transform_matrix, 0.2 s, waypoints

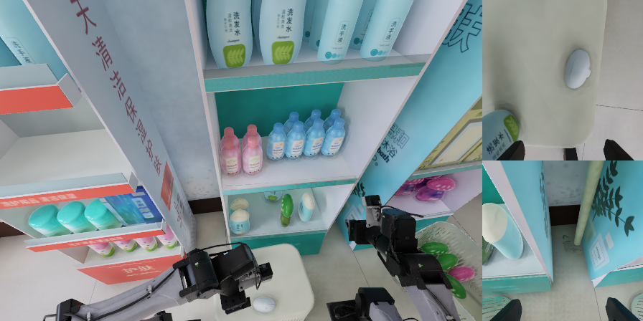R 224 -340 208, 77 -9 -63, -9 -100 3, 73. L 74 67 180, 2 -34 -94, -99 -15 3, 67. Camera -76 63 884, 68 -4 -73, -10 -99 -3
right matrix: 0.634 -0.090 0.768 0.224 -0.031 -0.995 -0.091 -0.340 0.773 0.034 -0.634 0.208; gripper: 0.073
left matrix: 0.150 -0.988 0.019 0.074 -0.927 -0.148 -0.345 0.067 0.344 0.034 -0.938 0.180; gripper: 0.067

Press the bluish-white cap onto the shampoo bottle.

right matrix: 0.671 -0.001 0.741 0.220 0.003 -1.000 -0.004 -0.326 0.741 0.005 -0.671 0.202; gripper: 0.074
left matrix: 0.048 -0.999 0.010 0.068 -0.947 -0.048 -0.317 0.043 0.317 0.006 -0.948 0.156; gripper: 0.066
